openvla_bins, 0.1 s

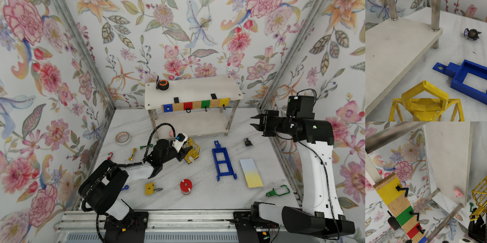R 301 -1 665, -39 -11 91, -7 99 9, 23. L 28 127 842, 77 -27 57, 60 60 -52, 45. Camera 878, -1 -64 -77

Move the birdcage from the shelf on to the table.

128 128 128 128 128 128 65 128 128 128 128 128 128 124
